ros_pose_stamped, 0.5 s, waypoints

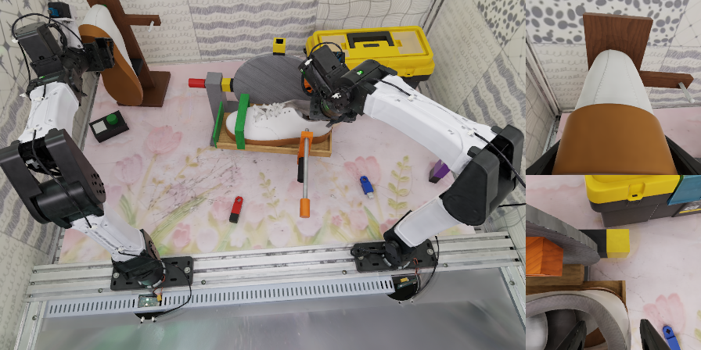R 317 -161 211, 55 -11 -83, -18 -98 1, 50. L 506 408 296, 95 -10 -31, -9 -99 5, 78. Camera -192 26 833, 48 -2 -88, -7 -100 -2
right_pose: {position: {x: 0.3174, y: -0.1613, z: 0.2114}, orientation: {x: 0.953, y: -0.083, z: 0.291, w: 0.032}}
right_gripper: {position: 0.0495}
left_pose: {position: {x: 0.5060, y: 0.4083, z: 0.2955}, orientation: {x: 0.808, y: -0.021, z: 0.587, w: 0.049}}
left_gripper: {position: 0.0779}

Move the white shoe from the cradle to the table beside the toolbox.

right_pose: {position: {x: 0.3198, y: -0.1631, z: 0.2075}, orientation: {x: 0.952, y: -0.084, z: 0.292, w: 0.029}}
right_gripper: {position: 0.0482}
left_pose: {position: {x: 0.5073, y: 0.4090, z: 0.2899}, orientation: {x: 0.814, y: -0.018, z: 0.579, w: 0.050}}
left_gripper: {position: 0.0373}
